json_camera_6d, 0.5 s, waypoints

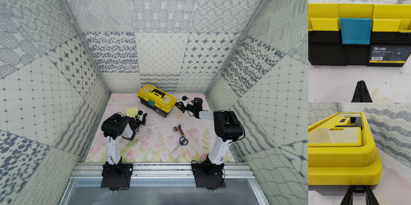R 212 18 861, -79 -25 56, 57 -64 52, 19. L -73 110 848, 57 -55 61, 82 44 -37, 0. Camera 802, 1 -63 -78
{"right": {"position": [0.212, 0.018, 0.861], "rotation": [-0.228, -0.729, -0.645, 0.569, -0.637, 0.520], "gripper": 0.019}, "left": {"position": [-0.073, 0.110, 0.848], "rotation": [0.063, -0.707, -0.705, 0.820, 0.440, -0.367], "gripper": 0.000}}

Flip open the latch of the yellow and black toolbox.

{"right": {"position": [0.207, 0.021, 0.857], "rotation": [-0.221, -0.724, -0.654, 0.538, -0.650, 0.537], "gripper": 0.000}, "left": {"position": [-0.073, 0.110, 0.848], "rotation": [0.063, -0.705, -0.706, 0.820, 0.440, -0.367], "gripper": 0.000}}
